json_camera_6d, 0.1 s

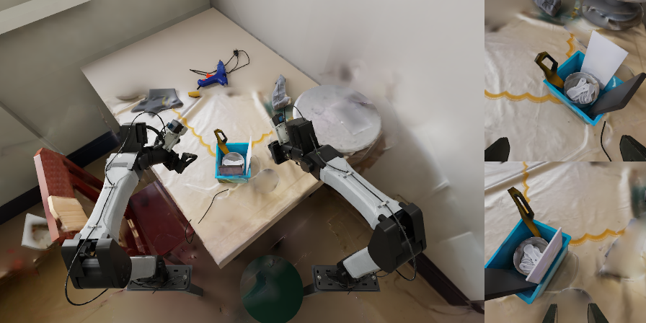R 107 -54 879, -41 -19 89, 87 -38 31, 26. L -188 -40 854, 61 -18 77, 69 61 -40, 91. Camera 960, -3 -50 -86
{"right": {"position": [0.107, -0.054, 0.879], "rotation": [-0.284, -0.903, -0.323, 0.868, -0.385, 0.314], "gripper": 0.026}, "left": {"position": [-0.188, -0.040, 0.854], "rotation": [0.398, -0.773, -0.495, 0.687, 0.608, -0.397], "gripper": 0.091}}

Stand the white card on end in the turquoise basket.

{"right": {"position": [0.147, -0.031, 0.840], "rotation": [-0.473, -0.741, -0.477, 0.631, -0.662, 0.404], "gripper": 0.026}, "left": {"position": [-0.187, -0.040, 0.854], "rotation": [0.397, -0.772, -0.497, 0.686, 0.609, -0.398], "gripper": 0.092}}
